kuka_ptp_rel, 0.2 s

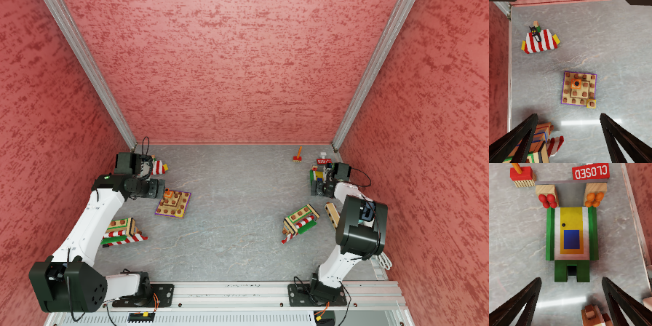R joints -17 102 61 -18 -6 -7, 411 -410 49, 52 -6 -85, -13 -99 -1, 86. L joints 0 75 69 -53 -1 3, 324 305 191, 50 1 -87, -5 -100 -3, 89. Camera -122 -36 893, 63 -1 -77, -1 -100 1

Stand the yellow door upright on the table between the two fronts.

R: PTP_REL {A1 0.14, A2 1.22, A3 -0.03, A4 1.43, A5 0.07, A6 0.11}
R: GRIP(86.8)
L: PTP_REL {A1 -0.04, A2 -0.19, A3 -0.07, A4 -0.05, A5 -0.02, A6 -0.02}
L: GRIP(89.9)
